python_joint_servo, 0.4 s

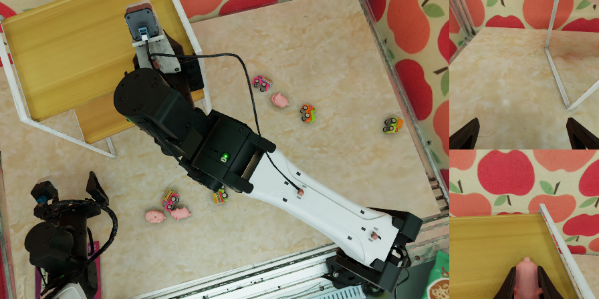R joints 44 125 132 -27 42 13, 502 31 361, 97 1 -26, 1 -100 0, 25. L joints 6 92 21 46 3 0, 380 335 76, 91 5 -42, 5 -100 1, 94. Camera 235 -2 769, 18 -5 -98, -27 -96 0
right.servo_j([0.768, 2.187, 2.309, -0.468, 0.731, 0.229])
right.gripper.move(0.025)
left.servo_j([0.099, 1.606, 0.364, 0.800, 0.055, 0.009])
left.gripper.move(0.094)

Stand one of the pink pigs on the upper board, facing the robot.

right.servo_j([0.768, 2.183, 2.310, -0.473, 0.731, 0.228])
right.gripper.move(0.050)
